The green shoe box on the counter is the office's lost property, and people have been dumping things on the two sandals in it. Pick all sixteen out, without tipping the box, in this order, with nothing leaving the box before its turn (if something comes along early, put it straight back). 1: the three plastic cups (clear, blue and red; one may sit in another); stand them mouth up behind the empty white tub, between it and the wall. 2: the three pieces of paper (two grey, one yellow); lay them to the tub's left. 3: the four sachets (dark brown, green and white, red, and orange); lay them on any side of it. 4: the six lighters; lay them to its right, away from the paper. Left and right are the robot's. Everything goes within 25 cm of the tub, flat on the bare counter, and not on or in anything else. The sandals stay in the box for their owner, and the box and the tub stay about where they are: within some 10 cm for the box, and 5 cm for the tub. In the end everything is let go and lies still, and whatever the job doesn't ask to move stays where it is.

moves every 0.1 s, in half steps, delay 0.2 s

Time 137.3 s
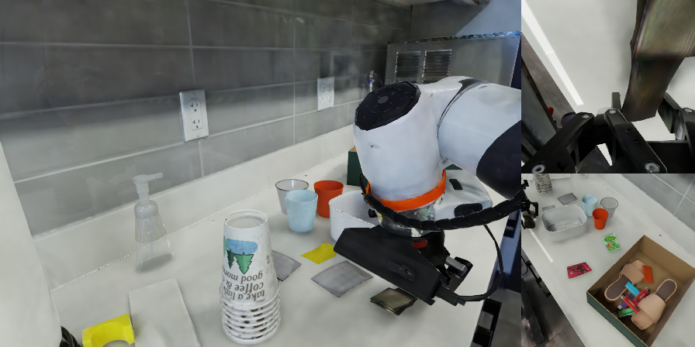C519 R565592362537589527441500581037e597432327

R495506507
R498504504
hold
hold
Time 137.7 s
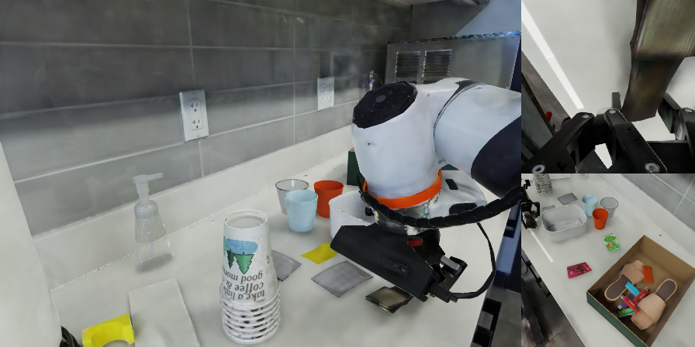C519 R564593363536590526442499582037e597433327

hold
hold
hold
R500498498498500500514
R500498498498500500507
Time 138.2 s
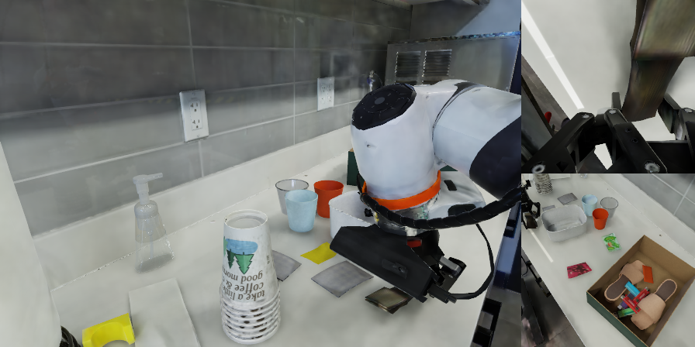C519 R564593363536590526442499582037e596433328

R500498498498500500507
hold
hold
hold
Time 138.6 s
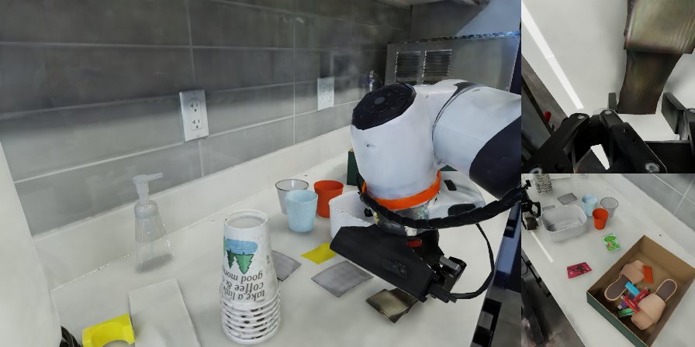C519 R564593363536590526442500581044e596433328

hold
hold
hold
hold
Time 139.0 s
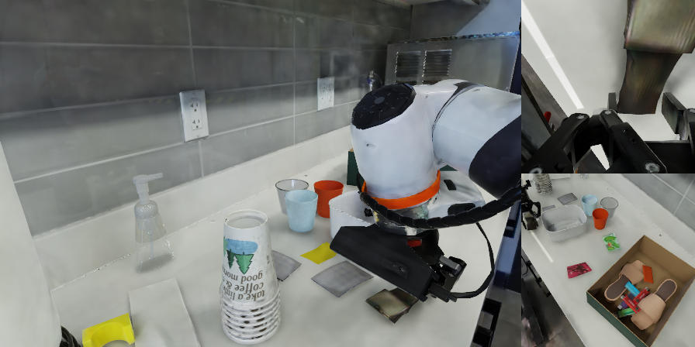C519 R564594363536590526442500581044e596433328

hold
R496468496
R489440493
R494390497
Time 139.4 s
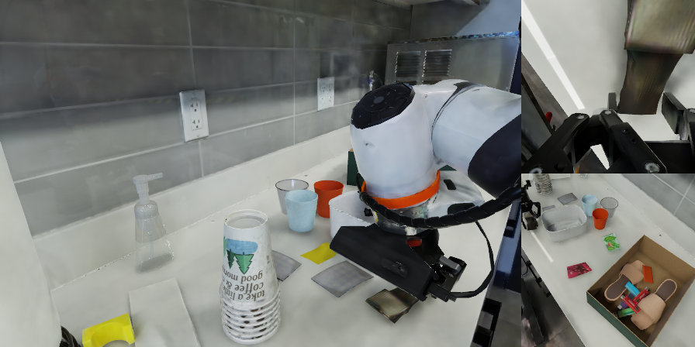C519 R564593363536590525442500582044e599432327

R498348498
R513338533498486502500
R529342566493476507500
R549384608487466511500
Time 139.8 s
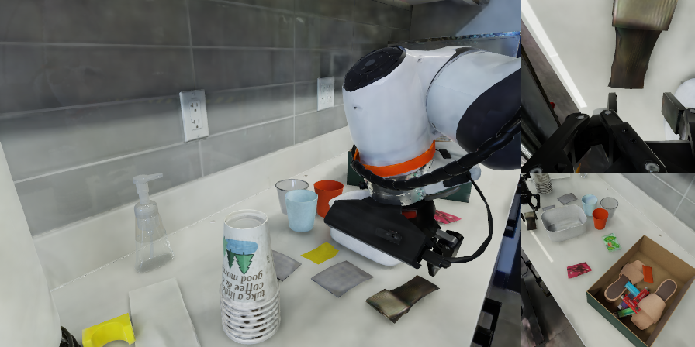C519 R562578365536590525441501581044e614431325

R564422638483458514500
R574454656483454512500
R570472660483452512500e546512495
R558478663485450512500e507502513
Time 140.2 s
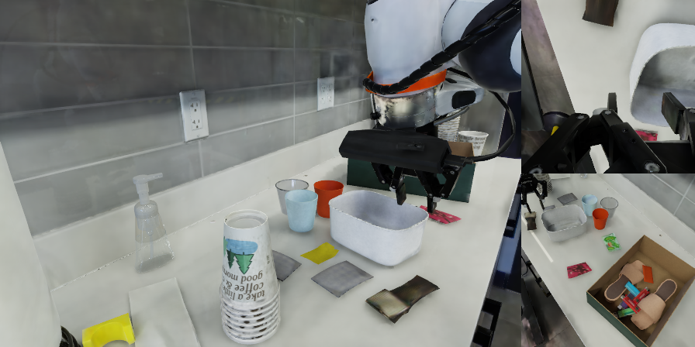C519 R568562384525594522427503568044e636432322

R549480672487450509500
R544486681487450507500
R538494685486452505500
R531502692488454501509
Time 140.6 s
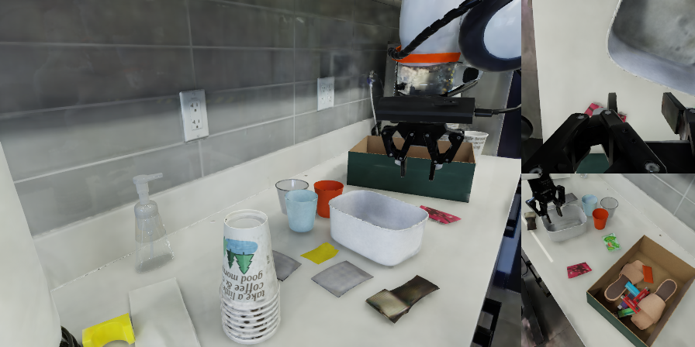C519 R578558411507598516411499545044e639433325

R522508683490460497510
R512506647497470490507
R511504634501474486507
R503504616502476484507
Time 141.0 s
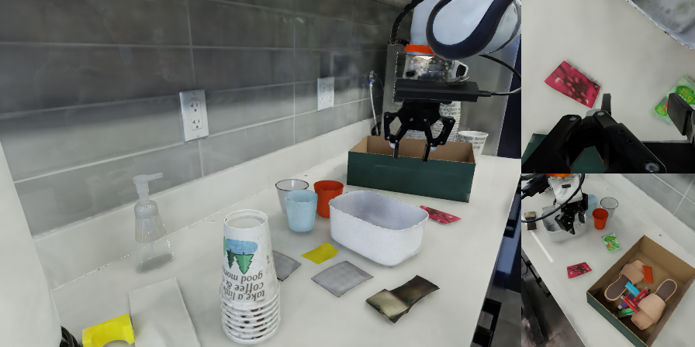C519 R582558432495600508404493528055e626432334

R510504638501472486505e256542556
R512508617500478484500e302546552
R515518633494472484507
R510528646487466489507
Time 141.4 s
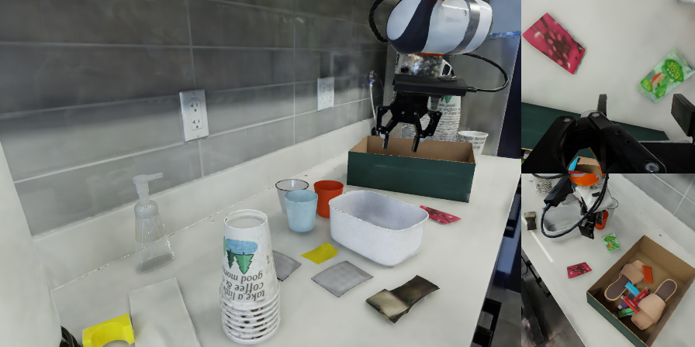C519 R583556449493599509402491516062e604435342

R509530670481462494513
R506536684480460496507
R500542683478460496512
R493550678478460498506
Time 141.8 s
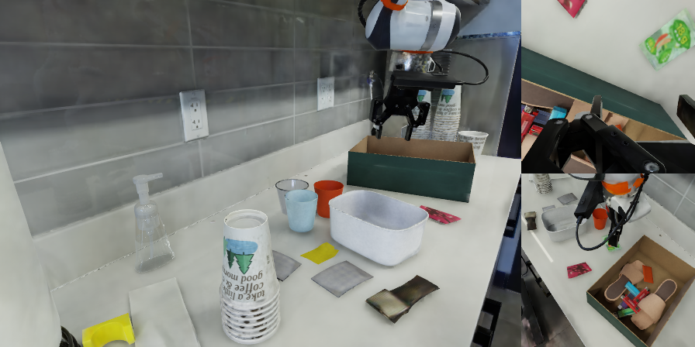C519 R587555472490599504400490499076e591447358

R487552650480466498508
R484550626482470498500
R480546580485480495500
R476538545487488495500
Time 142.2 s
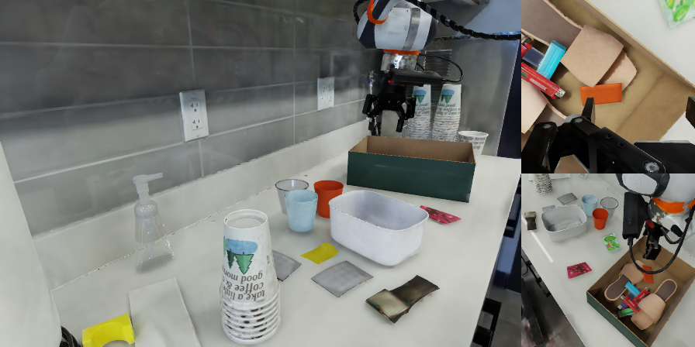C519 R589557492488599497402488485085e589462376

R474532517489494495500
R472526503491496495500
R476522496492498497500
R479522492492500497500
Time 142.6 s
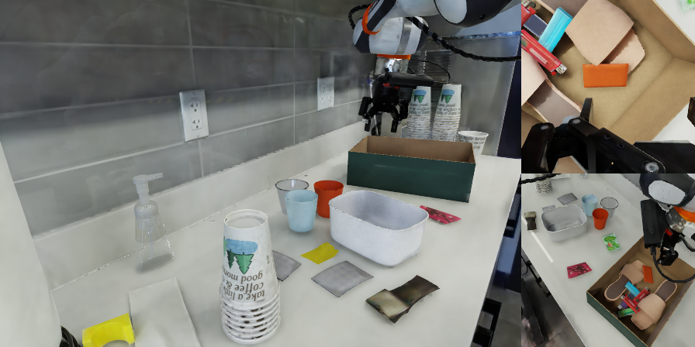C519 R589559498490599494403489480085e591472384

R485522493494502497500
R494518497496504496500
R498510498
hold
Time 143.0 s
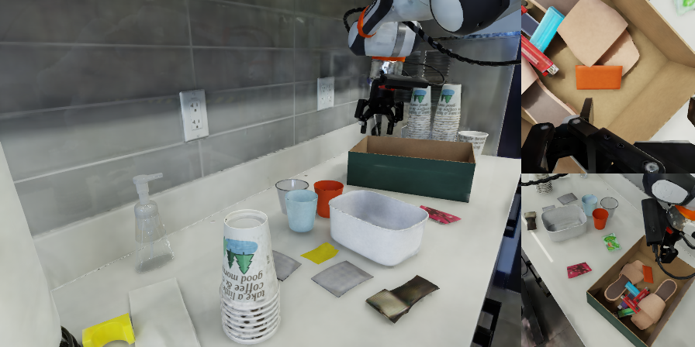C519 R586562498490599491403489479085e591474385

R502496498
R504494498
R502496498
R502496496
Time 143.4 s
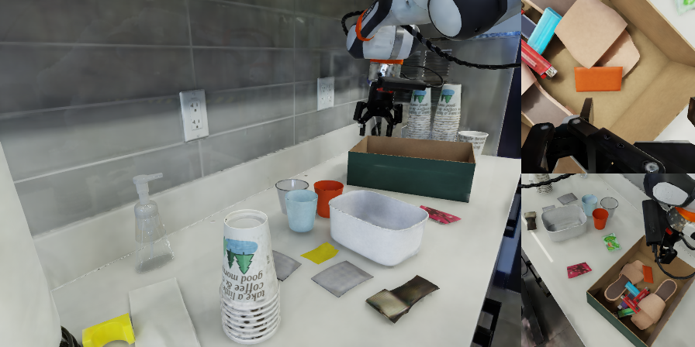C519 R586562498491599491402489481085e591475386

R502498496
R500498496
R500498496
R500498496
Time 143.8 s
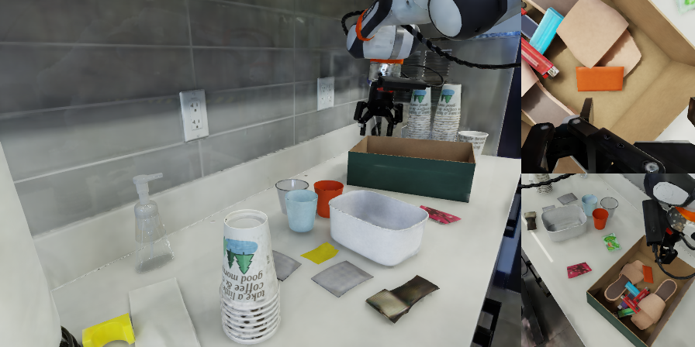C519 R586562498491599491402490481085e591476386

R500496496
R512532501502502496500
R524568504503502490500
R537612508504504483500
R546648516506506479500
R536644515506504481500
R525628512505502487500
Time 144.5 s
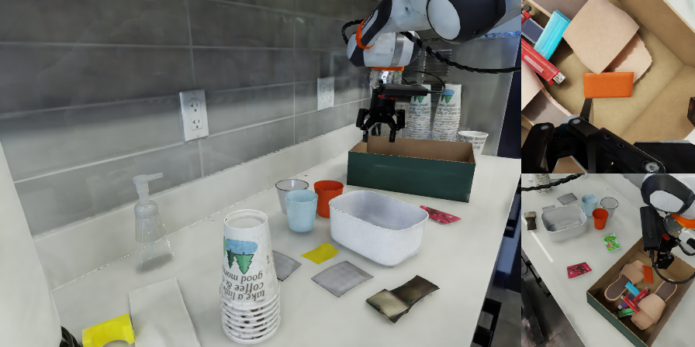C519 R591575498497599491402495483085e590479388

R513592509505500491500
R507562509506500495500
R505544510506500497500
R503538508506500499500
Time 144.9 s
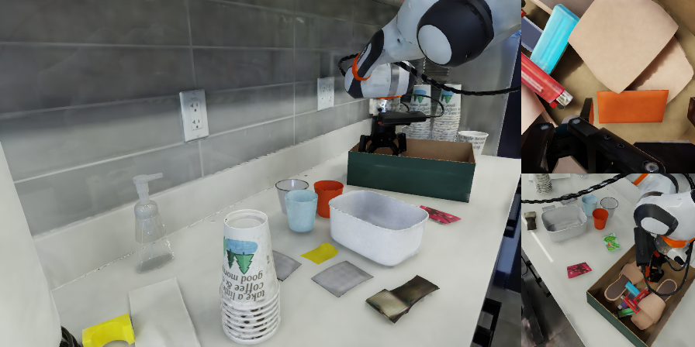C519 R593589497501600490401499483085e588485389

R503538506506502499500
R505540506506502499500
R505534506506502499500
R503526508506500501500
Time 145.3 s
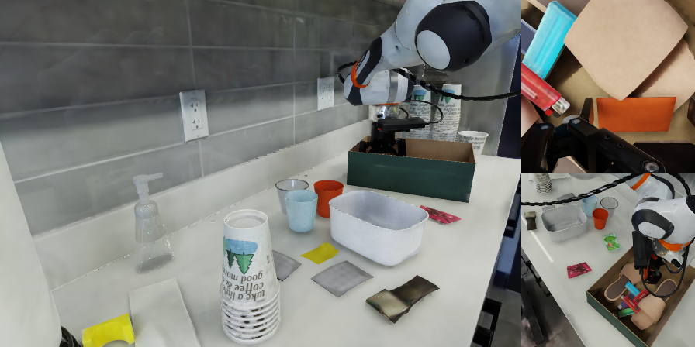C519 R593593497502600490401500483085e588487390

R501518510506500501500
R501514510506500501500
R501512510506500501500
R501512510506500501500
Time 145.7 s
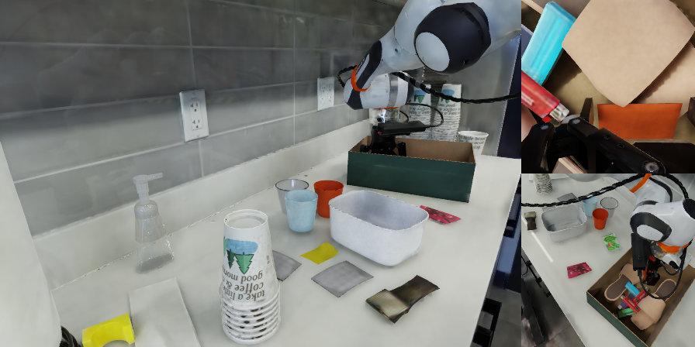C519 R593594496502600490401500483085e588487390

R501512508
R502510504
R504506502
R504500502
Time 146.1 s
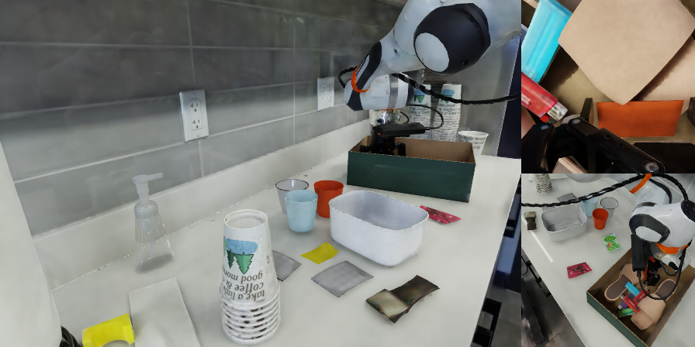C519 R593596497501600493401499484085e587488390

R504500502
hold
hold
hold
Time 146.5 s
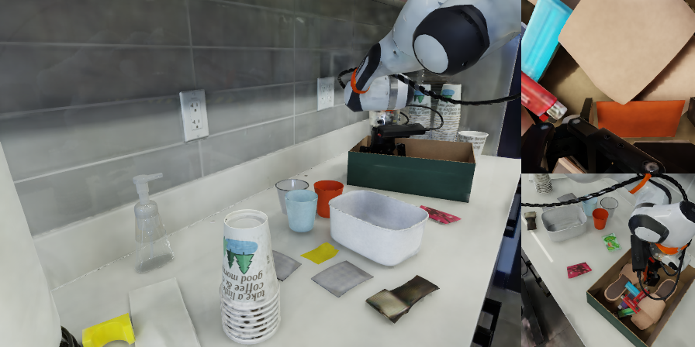C519 R593596498501600493401500483085e587488390

hold
R502502500500500500475
R502502500500500500475
R504502500500500498478
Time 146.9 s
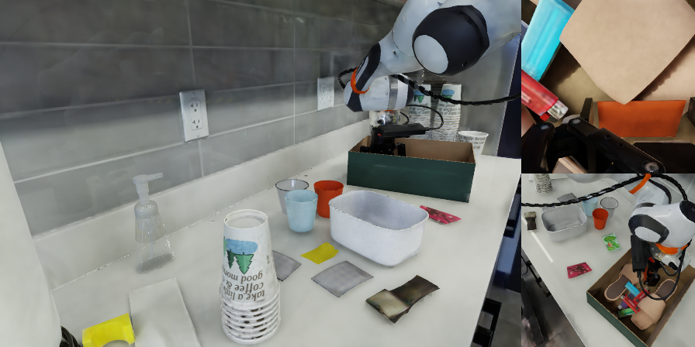C519 R593596498501600493401500483082e587488390

R508504499500500498485
R508504497498502498486
R508504497498502498486
R508504497
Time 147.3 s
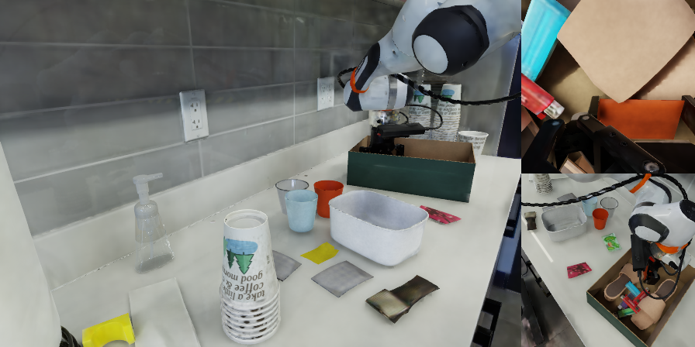C519 R593595498501600494401500483073e587488390

R506504497
R506504497
R506504497
R500486502
R497468508
R498418502
R500374498
R493340493
R483316486
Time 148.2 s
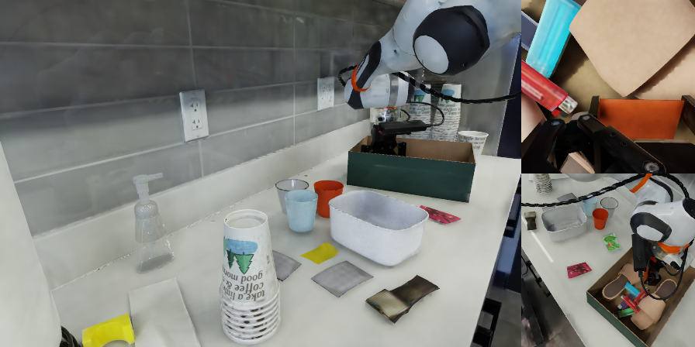C519 R596591499504600493401503483073e587486389

R476332480501500508490
R474360476501500508490
R474408476499500508490
R474446476499500506490
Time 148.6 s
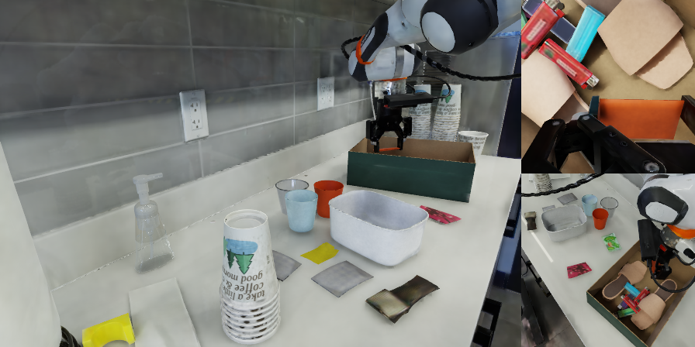C519 R598569499504600494401503483073e589478387

R474470478
R474478480
R472476485
R473472487
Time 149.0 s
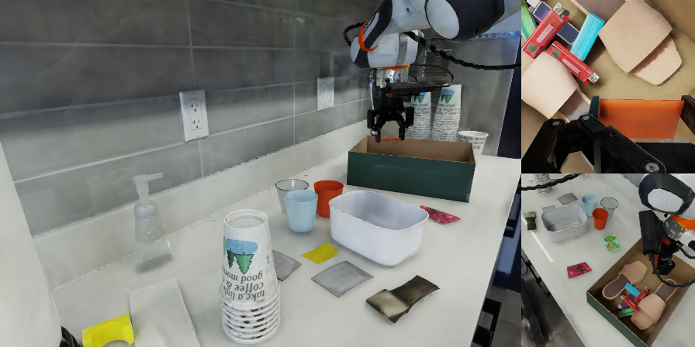C519 R598566498503600493401502483073e589475385

R477470488
R485476489
R493486491
R499496494
